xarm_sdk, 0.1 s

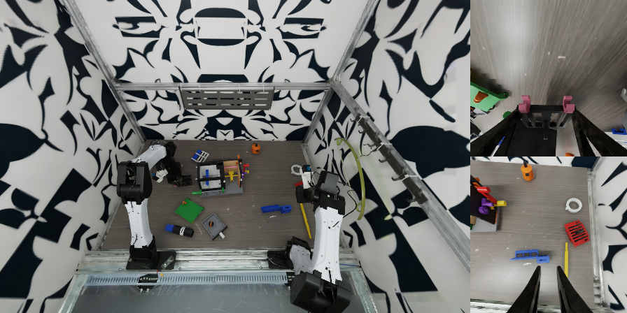R 236 -347 209, 61 5 -79, 8 -100 0, 24. L 387 250 51, -13 -20 -97, 96 23 -17, 78. Camera -129 -46 891, 63 -2 -77, -1 -100 1
right.set_servo_cartesian([235.6, -347.1, 209.0, 179.9, -37.4, 4.8])
right.set_gripper_position(223)
left.set_servo_cartesian([387.0, 250.2, 50.8, -170.0, 9.5, 105.0])
left.set_gripper_position(733)

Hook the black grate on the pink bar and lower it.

right.set_servo_cartesian([223.8, -301.0, 230.7, 186.3, -28.4, 9.4])
right.set_gripper_position(224)
left.set_servo_cartesian([358.9, 247.1, 142.1, -167.3, 11.6, 114.3])
left.set_gripper_position(353)
